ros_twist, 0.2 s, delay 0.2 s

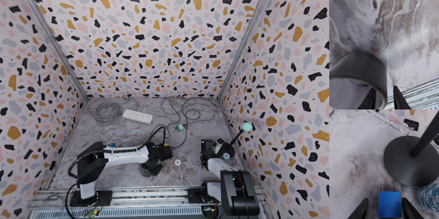R 242 -398 28, 50 -54 -68, -73 -68 -1, 51. L 124 -9 45, -2 3 -100, -58 -81 -1, 27. Camera -135 -52 887, 65 -4 -76, -3 -100 3

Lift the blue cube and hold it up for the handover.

right_twist: {linear: {x: 0.003, y: 0.000, z: 0.001}, angular: {x: 0.00, y: 0.00, z: 0.00}}
right_gripper: {position: 0.052}
left_twist: {linear: {x: 0.069, y: 0.104, z: 0.062}, angular: {x: -0.07, y: 0.02, z: -0.34}}
left_gripper: {position: 0.028}
